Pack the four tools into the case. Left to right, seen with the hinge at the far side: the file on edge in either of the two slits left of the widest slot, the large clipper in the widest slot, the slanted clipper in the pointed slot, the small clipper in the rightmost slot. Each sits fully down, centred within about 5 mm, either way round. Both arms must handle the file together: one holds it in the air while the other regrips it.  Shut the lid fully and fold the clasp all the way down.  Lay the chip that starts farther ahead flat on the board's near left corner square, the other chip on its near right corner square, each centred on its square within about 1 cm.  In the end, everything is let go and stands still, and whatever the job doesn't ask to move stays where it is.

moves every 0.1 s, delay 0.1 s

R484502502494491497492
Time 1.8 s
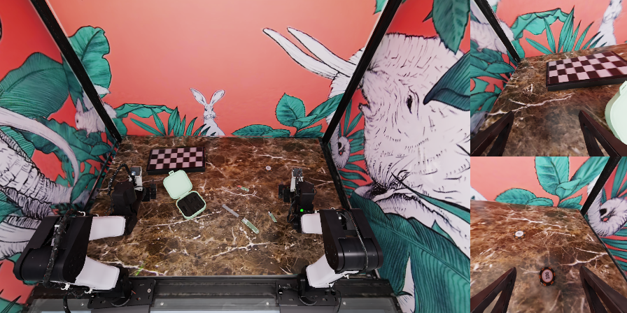C550 R570698376511543590599487494092 L409693374485538591598519508092

R468504503487482495492
R453504506482474492488
R443501507480468491491
R440506503477466491487
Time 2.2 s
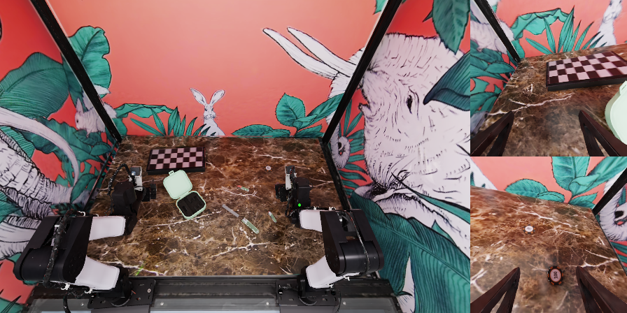C550 R562698378501552585598482510079 L409693374485538591598519508092

R441514497474465490491
R440519494473464491487
R440525491471463491491
R440526488471462492487
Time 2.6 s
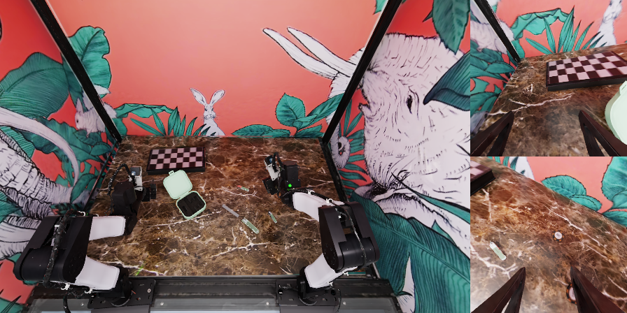C550 R544697382480567571587479544062 L409693374485538591598519508092

R440522487472461494491
R442519486473462495487
R444518484474463496492
R456520480478469498493
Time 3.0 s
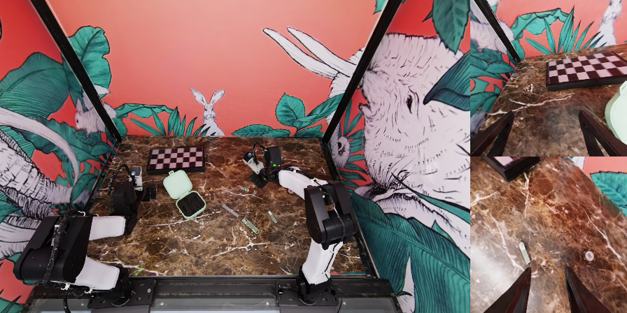C550 R526700386465582545564486575046 L409693374485538591598519508092

R467522477481476499500
R483523476485484499500
R490521482489490500500
R493514487493494501500
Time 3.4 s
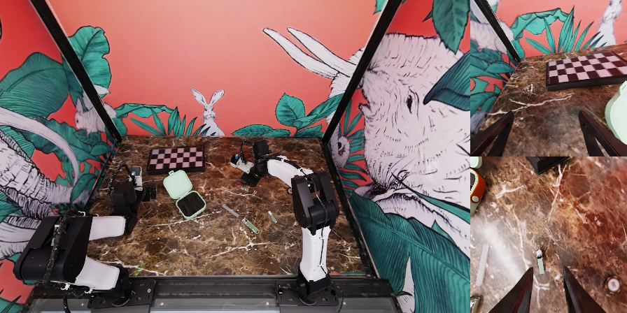C550 R517706383460588525547496588041 L409693374485538591598519508092

R494507491495495501500
R494505492496496502500
R494505492496497502500
R494504493496497502500
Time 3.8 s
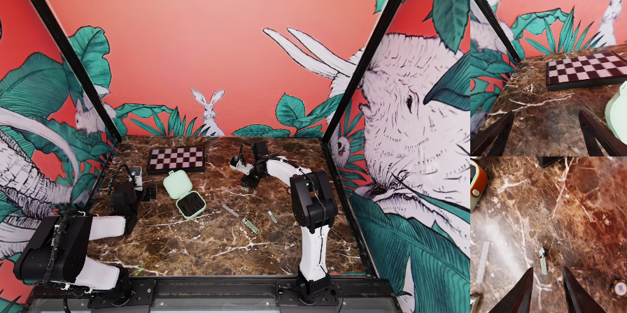C550 R517707382460589523545498589041 L409693374485538591598519508092

R494504493496497502500
R494505493496497501500
R494505493496497501500
R494505493496497501500
R494505493496497501500
R494504493496497501500
R495504494497497501500
R496501496498498501500
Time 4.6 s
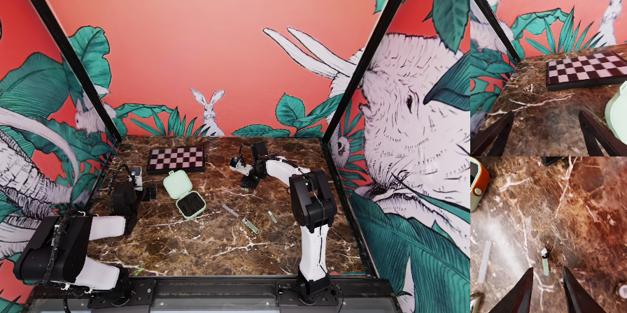C550 R516708381460589520544499590041 L409693374485538591598519508092

R497500498
R498500498
R498500498
R498500498
R498500498
R498500498
R498500499
hold
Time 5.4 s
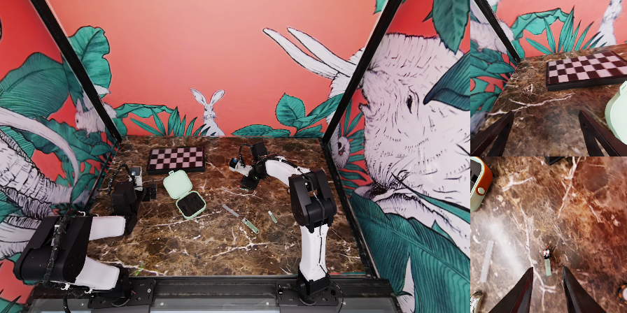C550 R516708380459589519543501590041 L409693374485538591598519508092

hold
hold
hold
R497506500500497501500
R495512500500494501500
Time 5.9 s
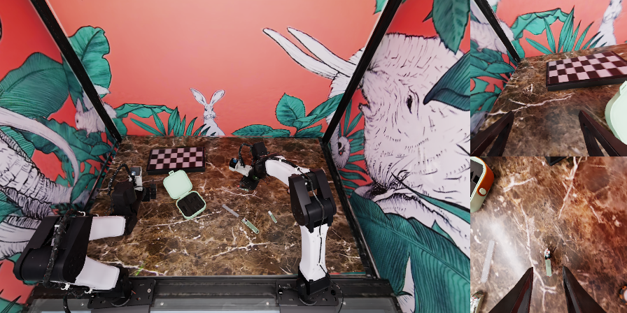C550 R516708380459589518543501590041 L409693374485538591598519508092

R495515501500494500495
R495515502501494500495
R496510503502496501500
R497507504503498501500
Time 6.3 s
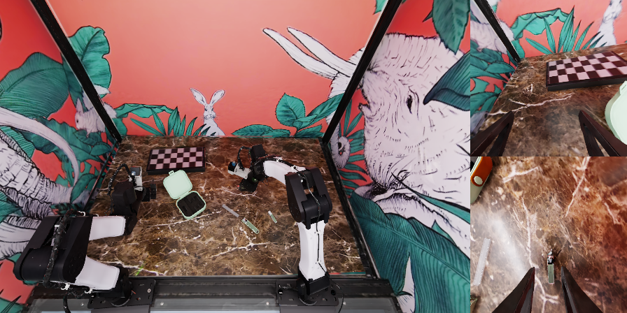C550 R515714379458590514538503592037 L409693374485538591598519508092

R498506504
R499508503
R500509500
R501508499
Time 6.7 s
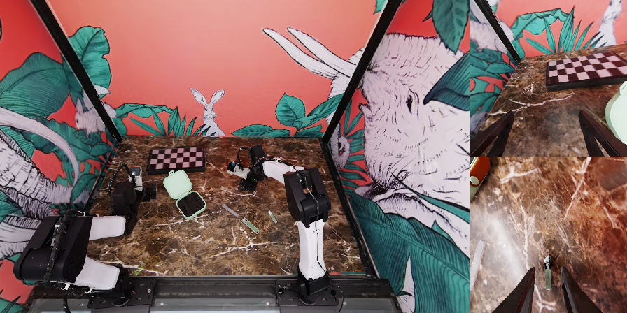C550 R514715381457589516537501593037 L409693374485538591598519508092

R501506497
R501506497
R501506496
R501506496
R501506496
R501506496
R501506496
R501506496
R501506496
R501506496
R502506496
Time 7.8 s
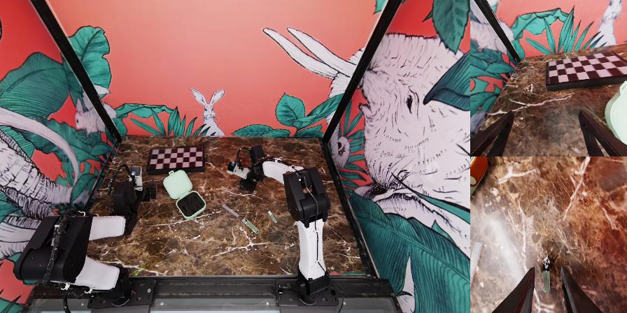C550 R514715381457589516537501593037 L409693374485538591598519508092

R501505496
R501503498
R501502498
R501502498
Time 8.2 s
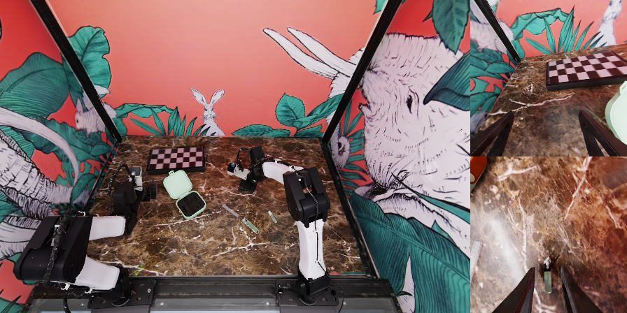C550 R514716381457589516537501593037 L409693374485538591598519508092

R501502498
R501502498
R501502498
R501502498
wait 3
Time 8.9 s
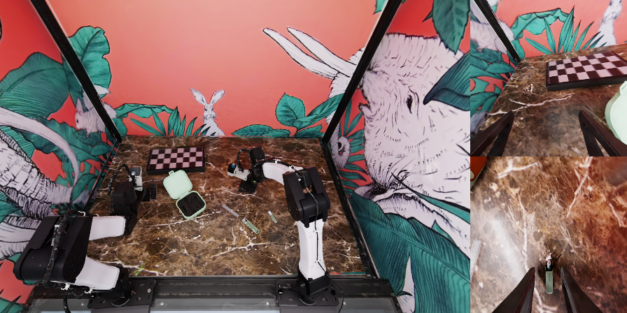C550 R514717380457589516537501593037 L409693374485538591598519508092

hold
R500499501500500500495
R500499500500500500495
R500499500500500500490
R500499500500500500490
R500499500500500500490
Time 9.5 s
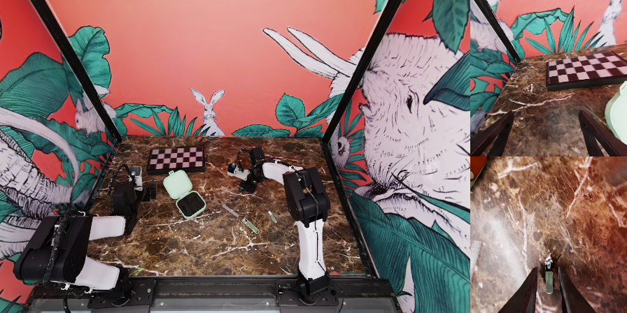C550 R514717380457589516537501593027 L409693374485538591598519508092

R500499500500500500490
R500499500500500500490
R500499500500500500491
R500499500500500500493
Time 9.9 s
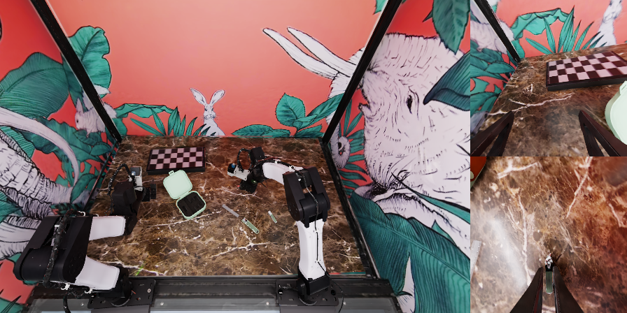C550 R514717380457589516537501593012 L409693374485538591598519508092

R500499501500500500495
R500499500500500500495
R500499500500500500495
R500499500500500500505
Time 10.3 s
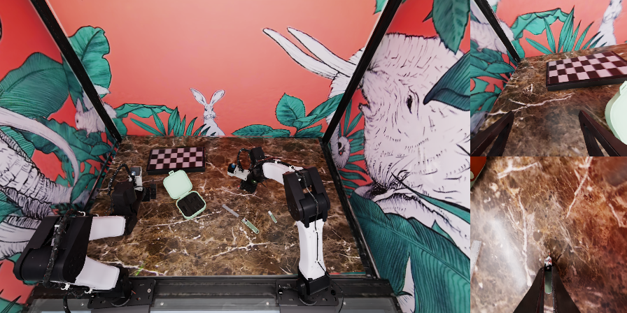C550 R514717380457589516537501593010 L409693374485538591598519508092

hold
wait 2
R500492500
R500484500
R496474499500501500500
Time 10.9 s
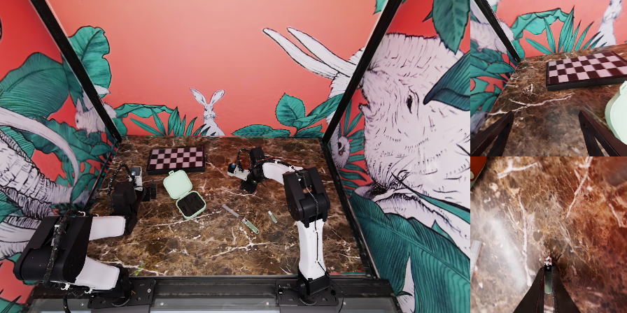C550 R514717380457589515537502593010 L409693374485538591598519508092

R492464499500502499500
R477454497501506499500
R465447496502511498500
R453454491502517497500
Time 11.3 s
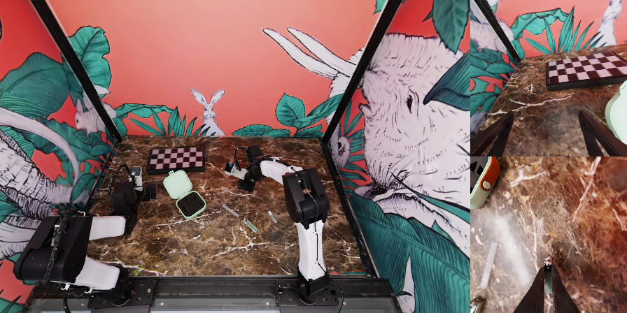C550 R510711378458590512537505593010 L409693374485538591598519508092

R448465488502521496500
R447478487502526496500
R448484489503529497500
R448487494504531499500
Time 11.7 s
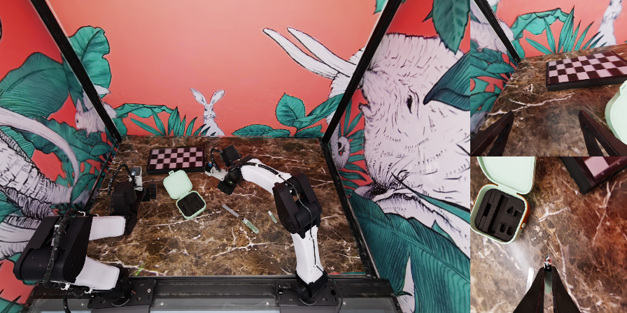C550 R490704369463591516547504588010 L409693374485538591598519508092

R447491498505532500500
R451500502506530501500
R457507502506528502500
R471511505506523502500
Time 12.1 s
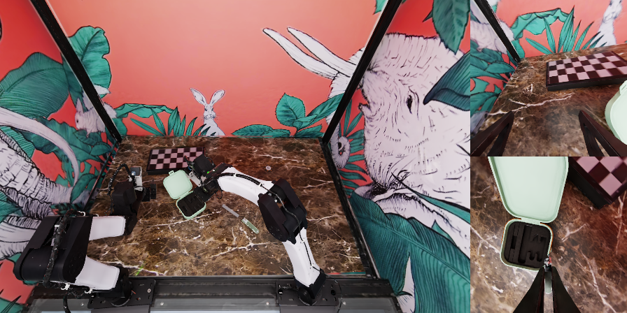C550 R471703362467591524564503577010 L409693374485538591598519508092

R481510510506519503500
R489506515507515503500
R492504516507511503500
R494504514507508502500
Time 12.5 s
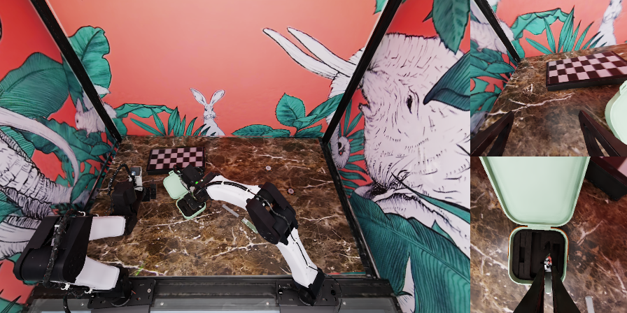C550 R465708359471591528573503568010 L409693374485538591598519508092

R495506510506506501500
R497506509505505500500
R499506508504505500500
R501505509504504500500
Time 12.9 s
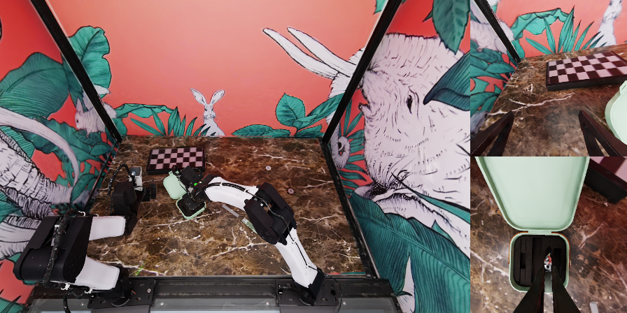C550 R463709360470590531575503566010 L409693374485538591598519508092

R501503509504504500500
R501503509504504499500
R501502509504504499500
R501502509504504499500
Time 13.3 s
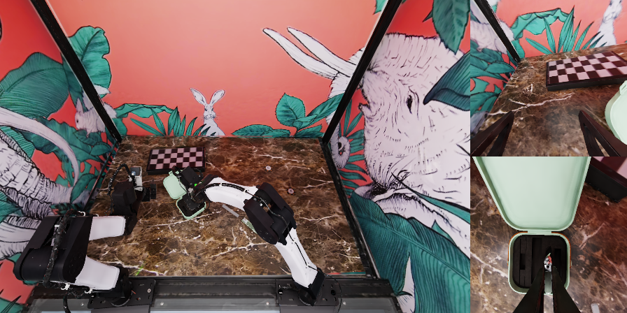C550 R463709360470590531575503566010 L409693374485538591598519508092

R501501509504504499500
R501501509504504499500
R501501509504504499500
R501501509504504499500
R501501509504504499500
R500501508504503500500
R499499507503502501500
R498498505
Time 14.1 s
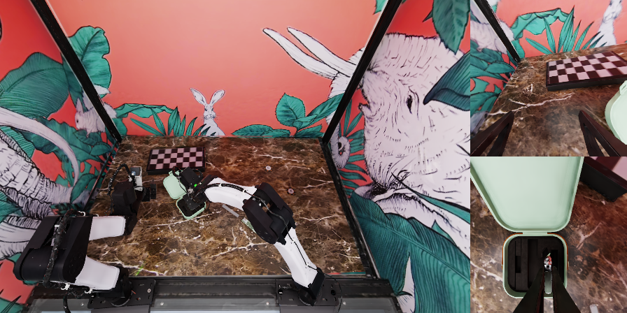C550 R464710361472590533577501564010 L409693374485538591598519508092

R499498503
R500499502
hold
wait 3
R498501501499501502500
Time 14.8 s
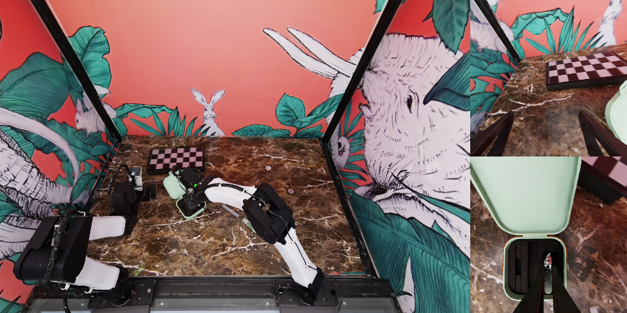C550 R463710362471589535577501564010 L409693374485538591598519508092

R495502500498502503500
R496505499498502503500
R496507499497501502500
R496505498
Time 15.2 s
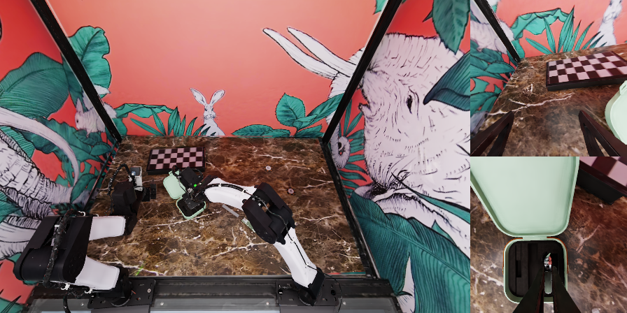C550 R463710363470589535578502562010 L409693374485538591598519508092

R497504498
R497501498
R497499499
R497499499
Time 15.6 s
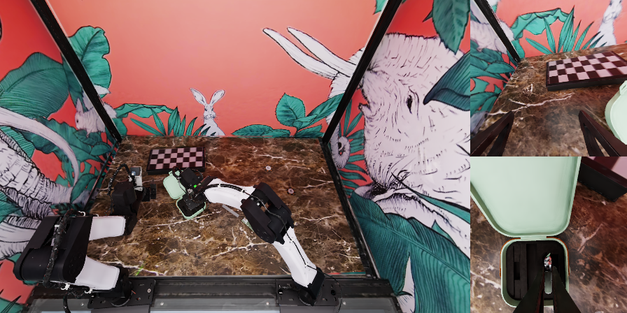C550 R463712362471589534579502561010 L409693374485538591598519508092

R497499499
R497499499
R497499499
R498499500
R498499500
R499498501
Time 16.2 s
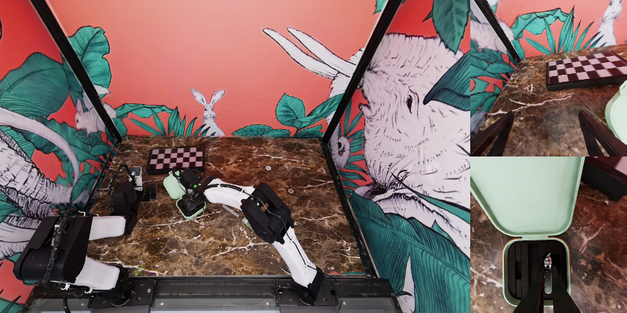C550 R462712362470589533578503562010 L409693374485538591598519508092

R499498501
R499498501
R499498501
R499498501
R499498501
R499498502
R499498501
R500498501
R500499501
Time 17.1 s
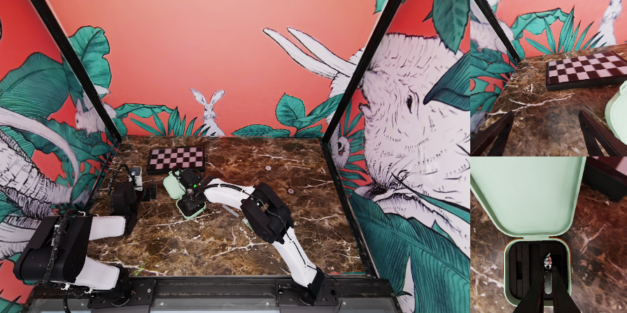C550 R462712362470589533578504562010 L409693374485538591598519508092

hold
R500502500
R499504499
R500507499499500500500
R500509498
R501510498498500499500
R502510498
R502510498498500498500
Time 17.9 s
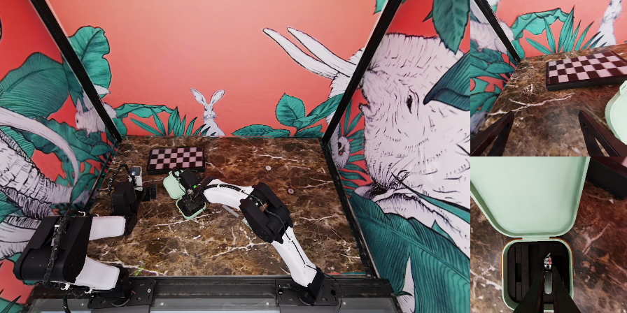C550 R462714362470590532578504562010 L409693374485538591598519508092

R502509498
R502509499
R502508499499500498500
R503510498
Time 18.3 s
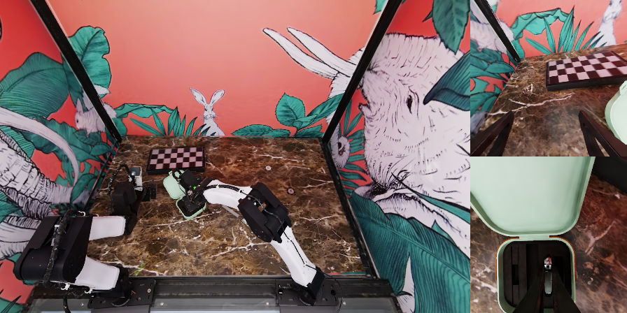C550 R462716361471590532578504562010 L409693374485538591598519508092

R500500500500500500500
R500500500
hold
hold
R500500500500500500514
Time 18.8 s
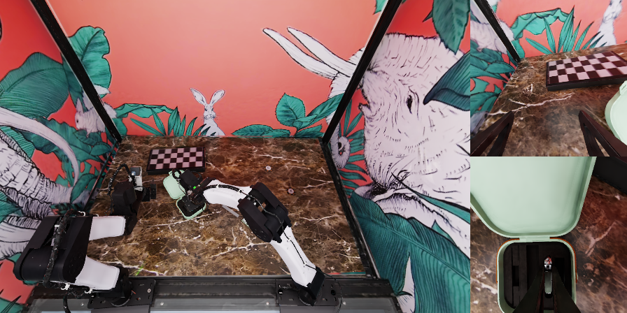C550 R462716362470590532578504562010 L409693374485538591598519508092

R500500500500500500505
hold
R500500500500500500495
hold
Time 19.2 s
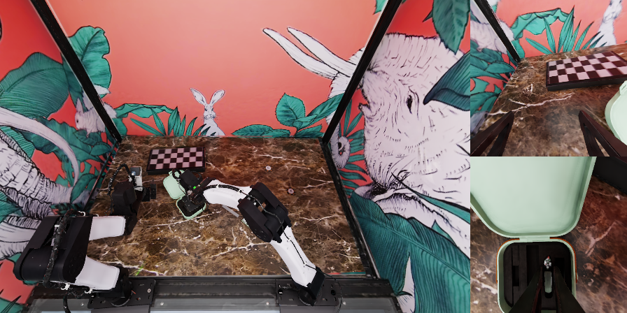C550 R462716362470590532578504562015 L409693374485538591598519508092

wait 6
R500496501
R499491501501500501500
R498483502502500503500
R498476502503500504500
R501469502503500504500
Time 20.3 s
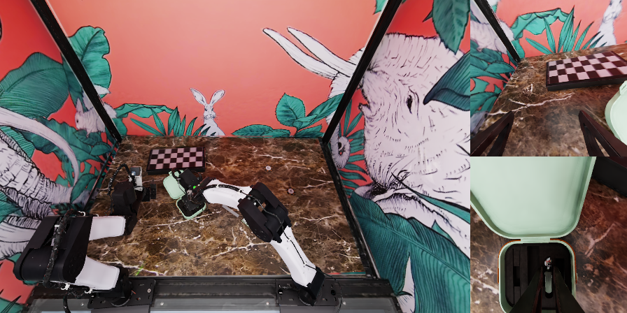C550 R461715362470590532578504562015 L409693374485538591598519508092

R503461501503500503500
R518457498503501503500
R533456496503502502500
R551460492502503501506
R563467492502504500506
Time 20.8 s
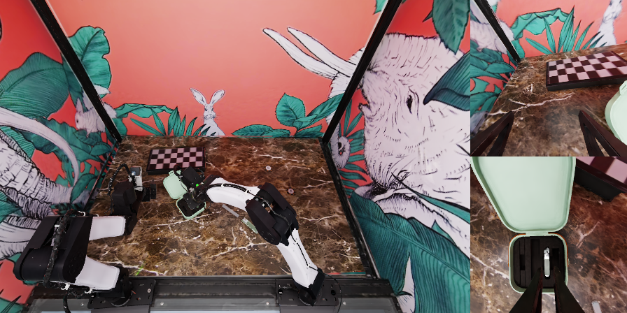C550 R465707360469589533579505561016 L409693374485538591598519508092

R570476492501503499507
R571483490502503499500
R568487489503502500506
R567489489503501500500
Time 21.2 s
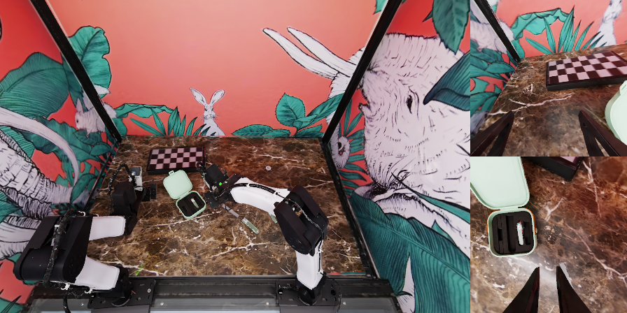C550 R488702357473590534583504556024 L409693374485538591598519508092

R566489490503501500506
R565489490504500500500
R565493488504500500506
R566497487503499500500
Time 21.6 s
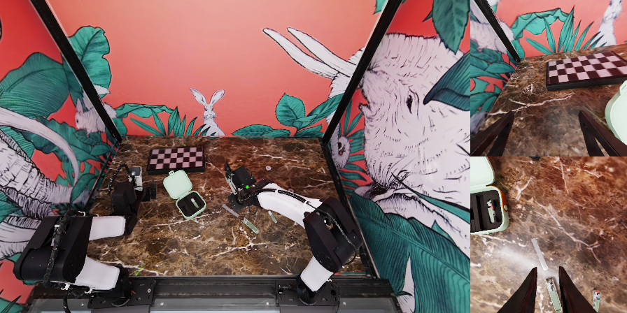C550 R511700354476590536586503551031 L409693374485538591598519508092

R565502487503499500506
R563507486503499499500
R554509486503498499500
R547510487503496500500
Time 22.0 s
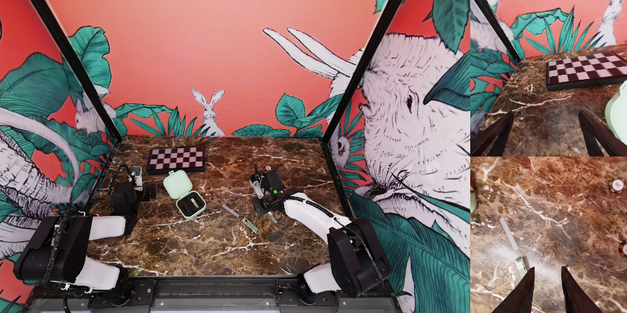C550 R533702351479590538589502546037 L409693374485538591598519508092

R532510491503495500500
R521512493503495501500
R508512495503494501500
R502511496503495501500
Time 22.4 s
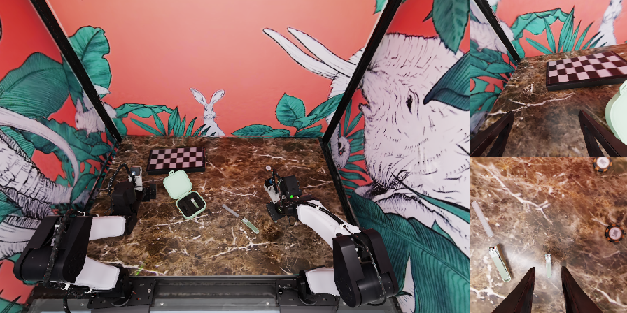C550 R545706348480590538589501545037 L409693374485538591598519508092

R500507497503496501500
R500505498502497500500
R500504497
R501504496
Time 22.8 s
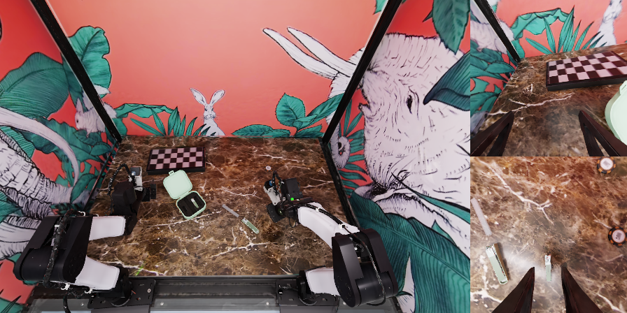C550 R545708349478589540588500547037 L409693374485538591598519508092

R501503495
R501503494
R501503494
R501504494
R501503494
R501503494
R501504494
R501503494
R501504494
R501504494
R501504494
R501504494
R501504494
R501503495
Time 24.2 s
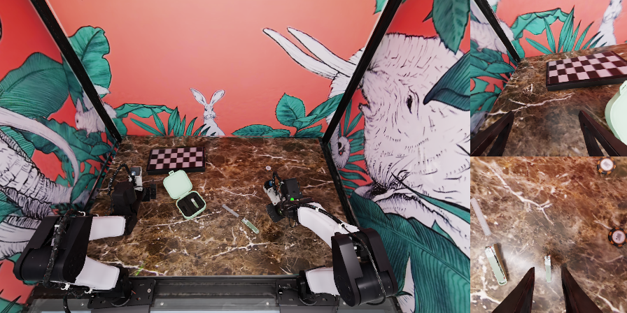C550 R545708348478589540588500548037 L409693374485538591598519508092

R500500497
R500498500
R500497500
R500497501
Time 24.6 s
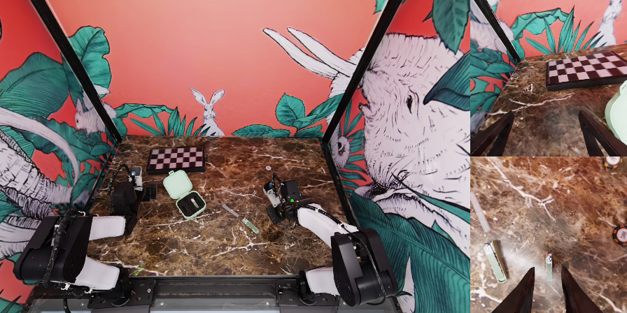C550 R545709347478590539587500549037 L409693374485538591598519508092

R500497500
R500497500
R501497501
R502503499501499501500
R503509498501497501500
R502513497501497501500
R501514498501497501500
R499512501
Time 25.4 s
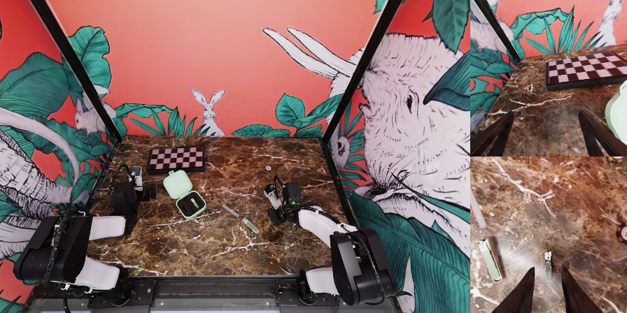C550 R546712346477589538586501551037 L409693374485538591598519508092

R500510502
R499508503
R500508503
R500506502
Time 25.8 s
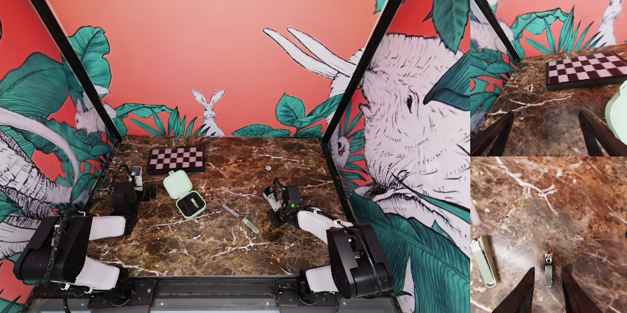C550 R546715346476589539585501552037 L409693374485538591598519508092

R500504501
R500502501
hold
R500502499
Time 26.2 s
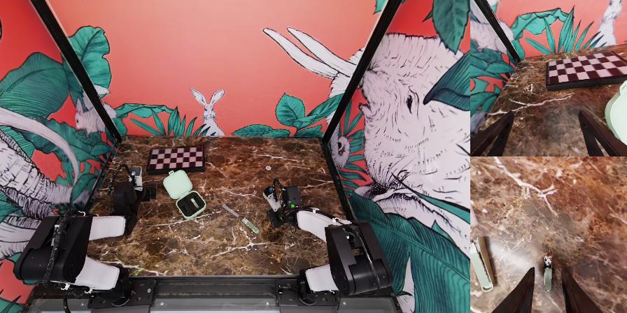C550 R546716347476589539585500552037 L409693374485538591598519508092

R500502499
R500503498
R500503498
R500503498
R500502498
R500502499
R500502499
R500502499
R500502499
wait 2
R500501499499500500495
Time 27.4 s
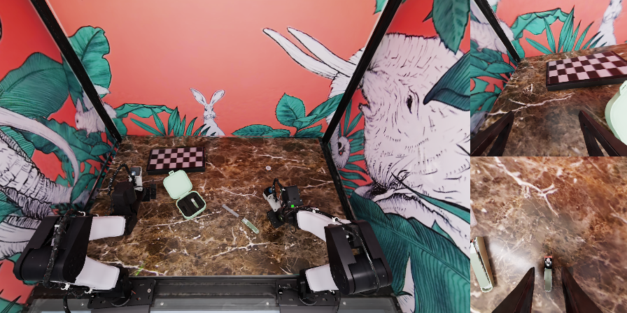C550 R546716347476589539585500552038 L409693374485538591598519508092

R500501499499500500495
R500501499499500500490
R500500500499500500490
R500500500499500500490
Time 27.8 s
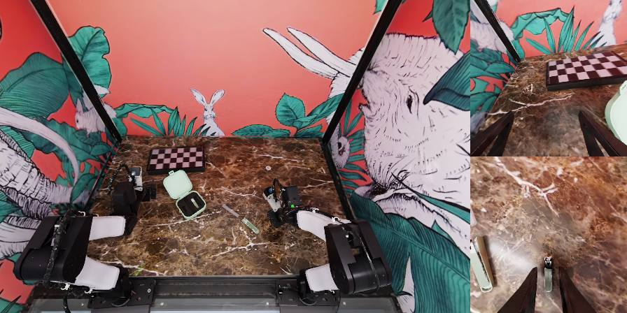C550 R546716347476589539585501552028 L409693374485538591598519508092

R500500500500500500490
R500499500500500500490
R500499500500500500491
R500499500500500500492
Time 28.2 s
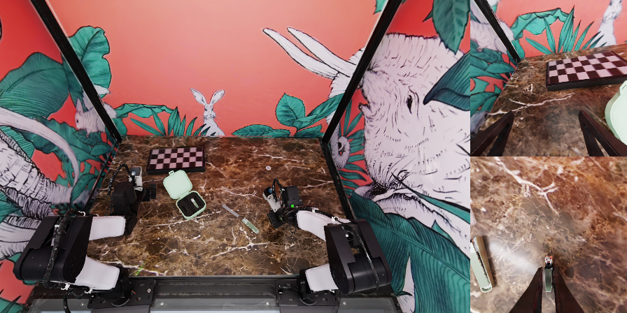C550 R546717346476589539585501552013 L409693374485538591598519508092

R500499500500500500494
R500499500500500500495
R500499500500500500495
R500499500500500500495
